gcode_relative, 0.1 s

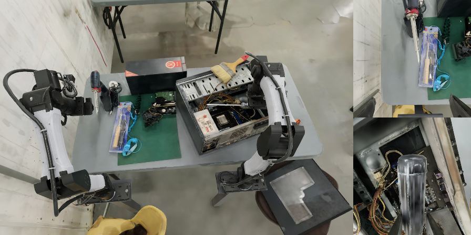R 289 -368 217, 9 -16 -98, -98 14 -11, 26. L 268 355 307, 46 -1 -89, -1 -100 0, 92. Camera -187 -2 979, 50 -3 -87, -7 -100 -1

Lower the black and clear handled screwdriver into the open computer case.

T1 G91 G1 X6.4 Y3.1 Z-10.8 A0.1 B0.5 C0.1 S0.0
